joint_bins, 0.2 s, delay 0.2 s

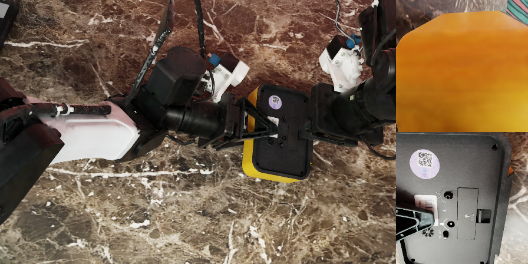R joints 17 118 101 -70 -21 9, 366 -119 108, -7 35 -93, 15 -92 -36, 11. L joints -31 125 63 29 45 -64, 369 -55 45, 14 -91 -38, 6 -37 93, 40. Camera 124 -13 754, 30 8 -95, 25 -97 0

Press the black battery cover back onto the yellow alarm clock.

128 128 129 128 128 128 27 128 128 128 128 128 128 65
